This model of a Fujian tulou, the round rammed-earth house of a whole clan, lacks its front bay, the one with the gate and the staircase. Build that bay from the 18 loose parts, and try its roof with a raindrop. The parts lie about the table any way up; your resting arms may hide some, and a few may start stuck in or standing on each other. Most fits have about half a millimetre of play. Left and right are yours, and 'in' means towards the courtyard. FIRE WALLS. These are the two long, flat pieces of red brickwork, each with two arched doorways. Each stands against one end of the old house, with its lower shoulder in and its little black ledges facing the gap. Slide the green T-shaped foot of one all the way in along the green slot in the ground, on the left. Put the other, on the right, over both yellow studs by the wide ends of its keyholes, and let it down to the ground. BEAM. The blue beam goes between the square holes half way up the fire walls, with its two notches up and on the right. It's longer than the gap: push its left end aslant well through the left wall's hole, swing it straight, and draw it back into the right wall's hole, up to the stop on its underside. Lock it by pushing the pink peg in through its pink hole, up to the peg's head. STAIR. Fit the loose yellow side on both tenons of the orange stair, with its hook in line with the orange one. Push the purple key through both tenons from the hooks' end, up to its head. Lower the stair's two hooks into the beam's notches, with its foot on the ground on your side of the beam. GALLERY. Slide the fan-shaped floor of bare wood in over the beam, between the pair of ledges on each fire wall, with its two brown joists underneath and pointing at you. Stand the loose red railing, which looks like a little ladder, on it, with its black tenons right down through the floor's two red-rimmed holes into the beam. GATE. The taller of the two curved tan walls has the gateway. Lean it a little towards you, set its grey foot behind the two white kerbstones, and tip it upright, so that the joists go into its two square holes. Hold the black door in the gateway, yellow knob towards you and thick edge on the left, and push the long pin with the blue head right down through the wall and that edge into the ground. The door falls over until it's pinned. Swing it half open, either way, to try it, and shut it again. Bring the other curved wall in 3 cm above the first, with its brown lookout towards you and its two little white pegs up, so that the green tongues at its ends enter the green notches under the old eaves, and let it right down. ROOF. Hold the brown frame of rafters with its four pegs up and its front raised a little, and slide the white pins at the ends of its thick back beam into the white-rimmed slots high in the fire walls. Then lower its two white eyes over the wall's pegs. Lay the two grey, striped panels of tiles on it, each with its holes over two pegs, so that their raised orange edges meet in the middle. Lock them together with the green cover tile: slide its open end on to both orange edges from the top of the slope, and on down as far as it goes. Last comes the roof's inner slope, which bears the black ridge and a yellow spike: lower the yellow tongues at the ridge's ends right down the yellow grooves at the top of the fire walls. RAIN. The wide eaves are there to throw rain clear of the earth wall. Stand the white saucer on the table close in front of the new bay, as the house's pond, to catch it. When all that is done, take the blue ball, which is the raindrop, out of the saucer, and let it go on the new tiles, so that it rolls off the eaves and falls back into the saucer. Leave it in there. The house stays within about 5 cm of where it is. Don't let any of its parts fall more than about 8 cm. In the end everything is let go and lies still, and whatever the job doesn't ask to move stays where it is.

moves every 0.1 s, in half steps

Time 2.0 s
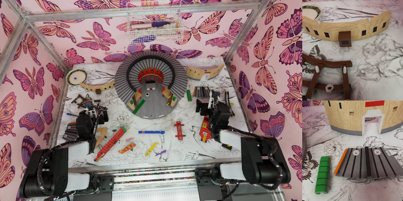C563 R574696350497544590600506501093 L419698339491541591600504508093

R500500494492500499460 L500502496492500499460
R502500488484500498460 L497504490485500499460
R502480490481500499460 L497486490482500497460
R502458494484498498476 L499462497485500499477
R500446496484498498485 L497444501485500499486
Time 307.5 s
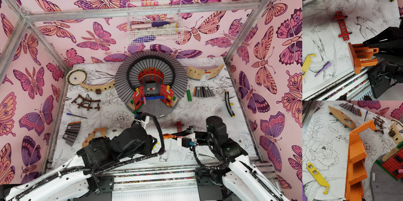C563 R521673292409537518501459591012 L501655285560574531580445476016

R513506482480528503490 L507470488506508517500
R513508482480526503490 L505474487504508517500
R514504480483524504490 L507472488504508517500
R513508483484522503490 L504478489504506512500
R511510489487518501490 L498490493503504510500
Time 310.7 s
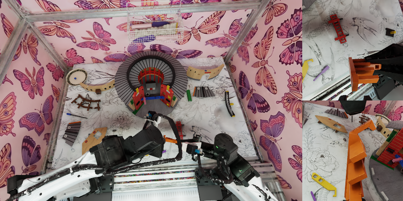C563 R524668285411532532522467592012 L508653284555577533583454469016

L509530510
L509530510
L505526508
L504526508
L502526507
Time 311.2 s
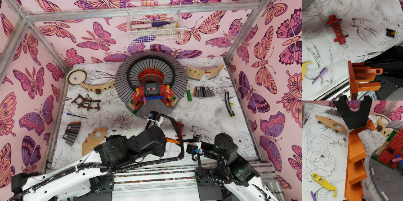C563 R524668285411532532522467592012 L510655285555577533583454468016

L502526507
L501526509
L500522506
L498520506
L498520506
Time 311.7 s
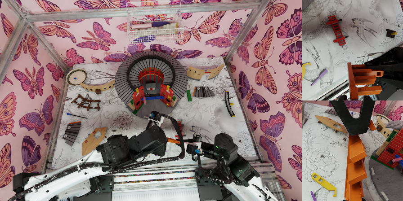C563 R524668285411532532522467592012 L511656286555577533583454468016

L496520505
L496520505
L497516503
L500508500497500501484
L500504500497500501484
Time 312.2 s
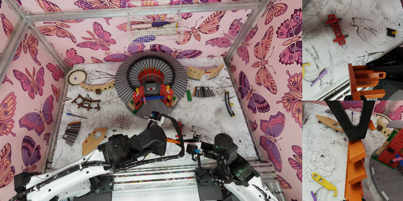C563 R524669285411533532522468592012 L511658286556577531583454468007

L493506502500498504494
R500494500 L495500502499496502495
R500492500 L495498502500496500495
R498492499 L495498502
R498494499 L495498502
R500494500 L495498502
R499494502 L495498502
R500494500 L495498502
R498494499 L495498502
R500494500 L495498502
R500494500 L495498502
R499494502 L495498502
R498494499 L495498502
R498494499 L495498502
R500494500 L497498503
R499494502 L497498503
R499494502 L497498501
R500494500499498502514 L497500501
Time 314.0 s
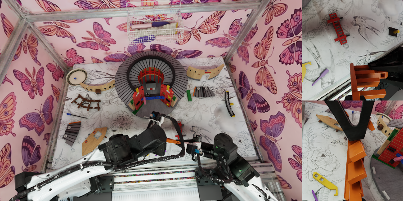C563 R524669285411533532521468592013 L511659286555578531583454468006

R500496500500500500506
hold
R501506498 L511498493501508498495
R502512501495502496500 L515498493501510498495
R504512501495502496500 L515498493501508498495
R502512501495502496500 L515498493499508497495
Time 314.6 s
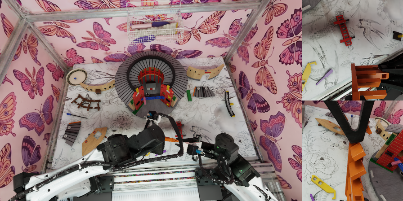C563 R523667285410530532521466592018 L509659287552578534585455472006

R502512501495502496500 L514498492499508497495
R502512501 L512498496499506497495
R511512498 L512498496
R519512494495500496500 L509500499
R522506491 L507498498
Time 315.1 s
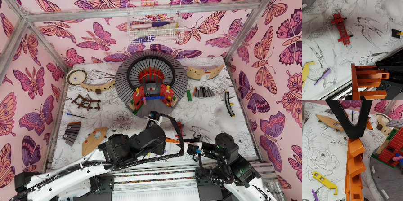C563 R525669285412533533522468592018 L510659287553578532584455470006

R523498485 L504494500
R520492480500492500500 L503494499
R519490477501492503500 L502494501
R517492478499492502500 L502494501
R510494478499492502500
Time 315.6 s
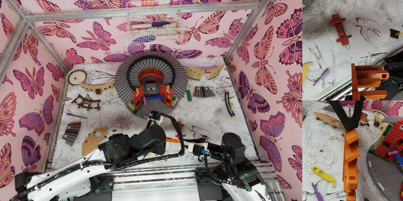C563 R530667285412534534524468592018 L510659287554578532584454470006

R510494480499492502500
R511494483499492502500
R512494485
R511492483501494503500
R504496482499492502500
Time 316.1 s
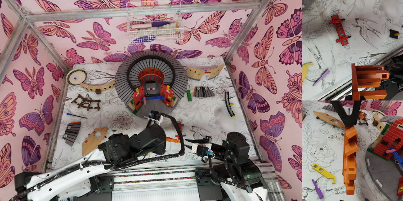C563 R533666284413534535524467591018 L510658287554578532584454470006

R500500483499492502500
R497500486499492502500
R498500489499494504500
R497498490
R498498493
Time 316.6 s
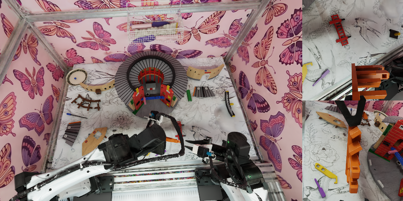C563 R533666283412534533522467592018 L510658287554578532584454470006

R498500493
R500500496
hold
hold
hold
